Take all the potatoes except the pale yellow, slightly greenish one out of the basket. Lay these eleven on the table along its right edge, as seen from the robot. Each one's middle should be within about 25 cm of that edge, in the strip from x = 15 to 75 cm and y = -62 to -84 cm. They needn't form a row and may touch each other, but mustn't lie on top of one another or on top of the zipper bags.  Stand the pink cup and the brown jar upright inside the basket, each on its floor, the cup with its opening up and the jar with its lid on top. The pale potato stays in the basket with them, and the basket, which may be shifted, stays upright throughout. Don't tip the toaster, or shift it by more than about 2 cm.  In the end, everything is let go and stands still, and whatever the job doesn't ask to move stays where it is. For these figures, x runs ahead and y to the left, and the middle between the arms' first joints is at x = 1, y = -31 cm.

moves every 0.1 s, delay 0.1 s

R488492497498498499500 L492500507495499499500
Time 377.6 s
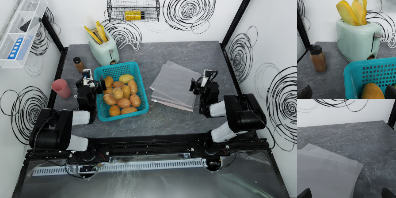C560 R574697397499529596600506500091 L424682390488514598599502512091

R475484495496496498500 L484500513490499498500
R466475493495494498500 L477497519486498497500
R476478497496497498500 L484494517489500497500
R480486495491498497500 L490501513486501497500
R478492492487498496500 L492508510483502496500
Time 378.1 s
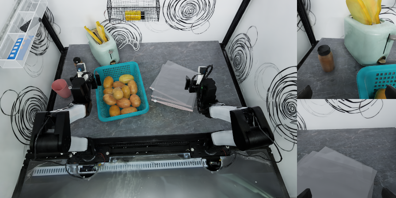C560 R563688395490531595600504509091 L416681395484526595599502516091

R470485490487495496500 L487505512482500496500
R479485492491497497500 L490501510487500496500
R480488491489497496500 L491504509485500496500
R478491489486496495500 L491510508482500496500
R470483488486493494500 L488508510481500496500
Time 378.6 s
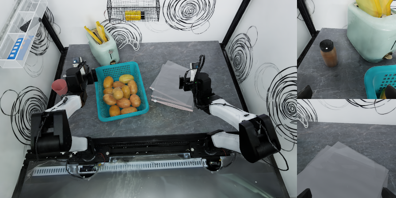C560 R550682392483543589598501519091 L411681399484543589599501517091

R480483491491496496500 L491505507486500496500
R480487489490496495500 L491506506484500496500
R477491487487495494500 L490508507482500496500
R469486488487492494500 L487505510481499496500
R465487489487491494500 L486504510481498496500
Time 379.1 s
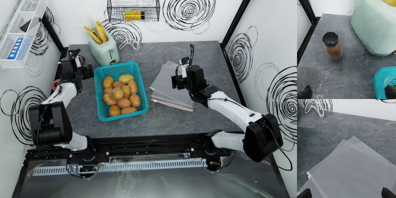C560 R537674389475553581595498531091 L405680404484559579598500520091

R465494487485491493500 L486506508479499495500
R467500486484491493500 L487508506479499495500
R466502486484491493500 L485508506478499495500
R465504485485490494500 L485509505477499495500
R464505484485490494500 L485508504478499496500
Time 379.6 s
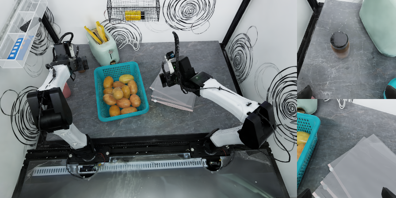C560 R521671386469567567590497544091 L398679410485575564597499524091

R463508484485490494500 L483509505478499496500
R462510484485489495500 L480509505477499495500
R463511484486489495500 L478509507477499495500
R462513484486489495500 L486510499482500496500
R461513484486490495500 L497511489486501497500
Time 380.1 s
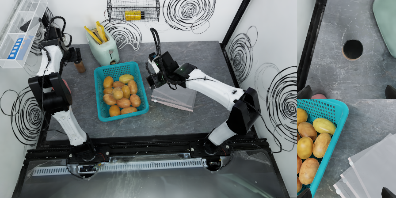C560 R505674381465579551582499558091 L388679418486587547596500528091

R459513484486489495500 L504511485490502497500
R473510486489493496500 L503506491494502498500
R473510486490493496500 L502503497497502499500
R471509485490493496500 L502501499
R463509486490492496500 L502501501
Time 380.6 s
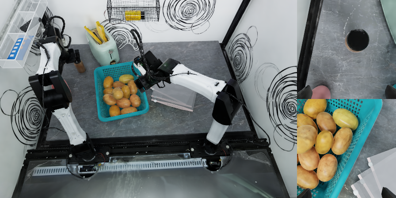C560 R491677378465586537574502567091 L389681414489591540596500527091

R470509486490493496500 L501502501
R477508486491495496500 L501502501
R482506488492496496500
R482504489494497497500
R484505489494497497500
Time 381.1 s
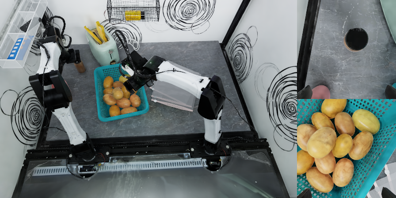C560 R479679375464589528569505572091 L389682414490591540597500526091

R488506489494498497500
R491505491495499497500
R492504492495499498500
R492504492496499498500
R492504493496499498500
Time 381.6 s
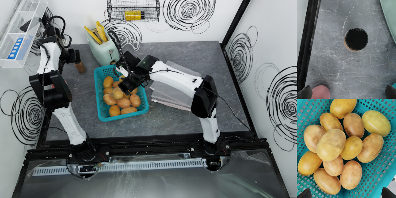C560 R474680373465590525567506574091 L389682414490591540597500526091

R492505493496498497500
R494505493496499497500
R497505494497499498500
R500504493497499498500
R501504494497500498500
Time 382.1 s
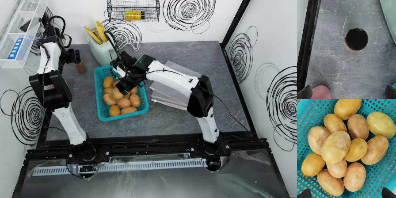C560 R472680373465591523567507574091 L389682414490591540597500526091

R501504495497500498500
R501503495497500498500
R500503496
R500502497
R500501498
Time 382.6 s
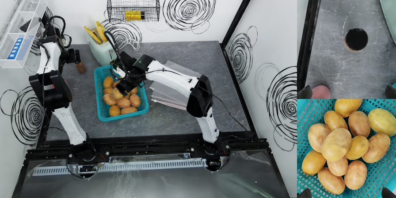C560 R472681371466592521567507574091 L389682414490591540597500526091

hold
hold
hold
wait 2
R495504501501507501488
R490506501502515502488
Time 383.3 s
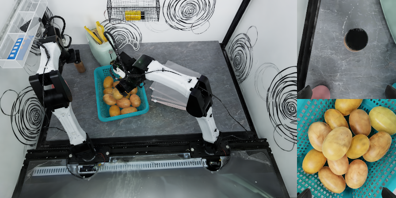C560 R472681371467592521568508573086 L389682414490591540597500526091

R486509502503521503493
R485511505504525503500
R487512510505528503500
R488511513505530503500
R488508514506530503500
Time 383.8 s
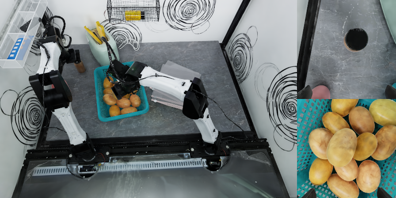C560 R466687368472592528583509554080 L389682414490591540597500526091

R488506513507530503500
R490507512506530503500
R493509512506531502500
R495512512505531501500
R497514512505531500500
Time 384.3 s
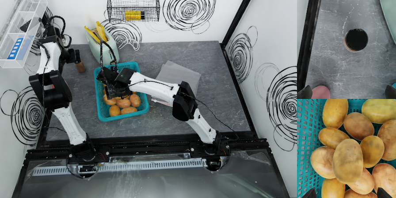C560 R458690370478589540596513525080 L389682414490591540597500526091

R498518513505530499500
R500522514505530498500
R506523515504522497500
R513523515503515495500
R517521513503509494500
